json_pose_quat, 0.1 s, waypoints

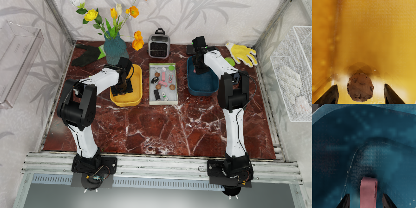R 546 -203 34, 40 -15 -91, -89 -32 -34, 41. L 376 215 31, 24 7 -97, 29 -96 0, 56. Camera -130 27 891, 45 1 -89, 3 -100 1
{"right": {"position": [0.546, -0.203, 0.034], "rotation": [0.060, -0.784, 0.582, -0.208], "gripper": 0.041}, "left": {"position": [0.376, 0.215, 0.031], "rotation": [0.018, -0.981, -0.144, -0.125], "gripper": 0.056}}

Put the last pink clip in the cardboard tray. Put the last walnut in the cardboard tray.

{"right": {"position": [0.542, -0.199, 0.026], "rotation": [0.065, -0.787, 0.580, -0.200], "gripper": 0.042}, "left": {"position": [0.379, 0.216, 0.021], "rotation": [0.019, -0.982, -0.147, -0.121]}}
